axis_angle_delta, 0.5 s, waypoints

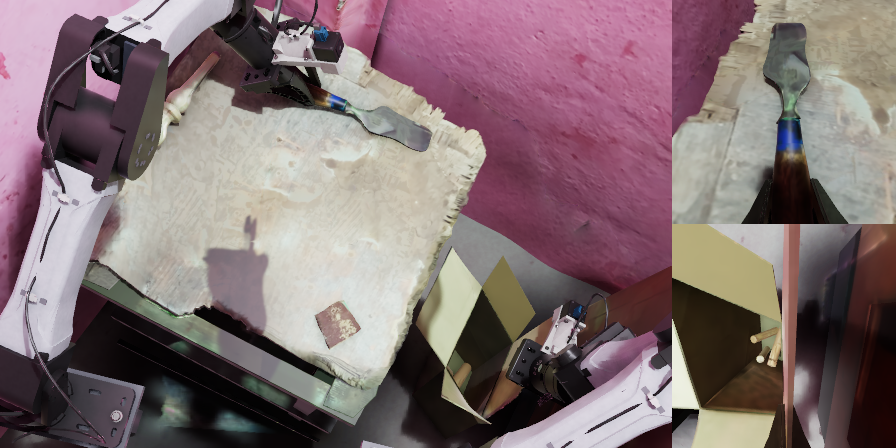R 219 -396 -199, 23 2 -97, -22 -97 -7, 2. L 474 38 21, -8 -71 -70, -99 10 2, 26. Camera 0 -17 866, 33 -3 -94, 22 -97 11

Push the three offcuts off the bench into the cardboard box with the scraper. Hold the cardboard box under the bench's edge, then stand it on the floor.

right position: -0.9 0.6 -0.4; rotation: 0.43 0.90 -0.02 2.5; gripper: 4.0
left position: 0.1 0.0 0.0; rotation: 0.60 0.72 -0.35 0.5; gripper: 5.2
